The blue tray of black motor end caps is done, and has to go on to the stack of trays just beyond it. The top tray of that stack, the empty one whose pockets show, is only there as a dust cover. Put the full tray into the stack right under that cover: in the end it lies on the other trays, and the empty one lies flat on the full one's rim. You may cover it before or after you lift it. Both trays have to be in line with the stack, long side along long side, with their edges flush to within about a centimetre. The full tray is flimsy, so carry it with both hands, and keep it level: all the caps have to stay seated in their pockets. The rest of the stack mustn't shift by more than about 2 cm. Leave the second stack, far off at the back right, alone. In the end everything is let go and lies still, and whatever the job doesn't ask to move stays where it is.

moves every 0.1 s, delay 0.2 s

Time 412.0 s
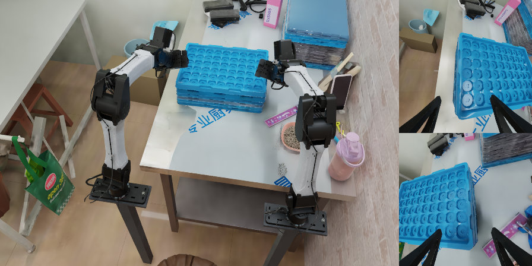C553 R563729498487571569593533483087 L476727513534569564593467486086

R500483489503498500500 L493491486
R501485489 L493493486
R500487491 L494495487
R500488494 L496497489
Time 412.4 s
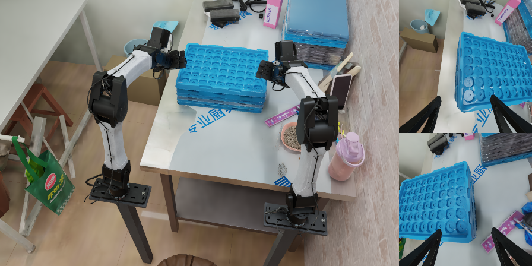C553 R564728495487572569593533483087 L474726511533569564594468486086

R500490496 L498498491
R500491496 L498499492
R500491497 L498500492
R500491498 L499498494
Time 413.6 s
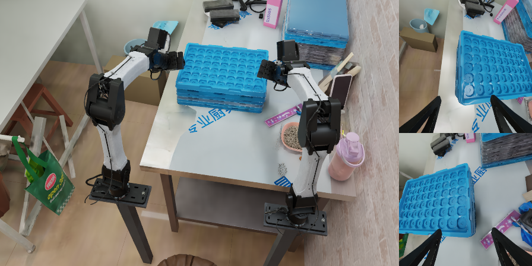C553 R564725493487570570593533485087 L472724508534569563593467485086

hold
hold
hold
hold
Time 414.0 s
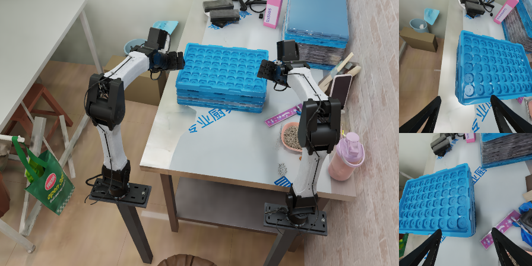C553 R564725493487570570593533485087 L472724508534570563593467485086

hold
hold
hold
hold
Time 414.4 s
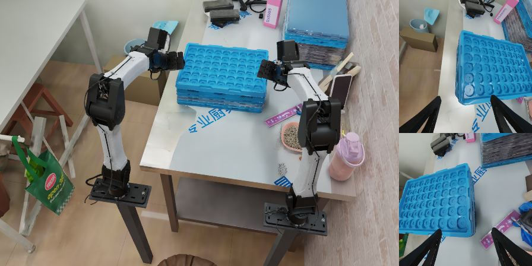C553 R564725493487570570593533485087 L472724508534570563593467485086

done
